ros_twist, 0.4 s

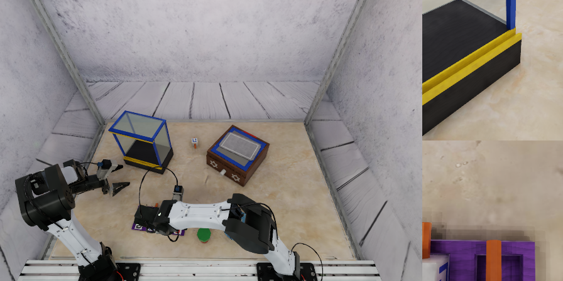R 192 82 53, 52 -4 -85, -11 -99 -3, 30. L 351 327 78, 49 -79 -37, -86 -51 -6, 91. Camera -141 -46 879, 65 0 -76, 0 -100 0

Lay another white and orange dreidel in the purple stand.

right_twist: {linear: {x: 0.000, y: -0.001, z: -0.002}, angular: {x: 0.00, y: 0.00, z: 0.00}}
right_gripper: {position: 0.024}
left_twist: {linear: {x: 0.000, y: 0.000, z: 0.000}, angular: {x: 0.00, y: 0.00, z: 0.00}}
left_gripper: {position: 0.092}
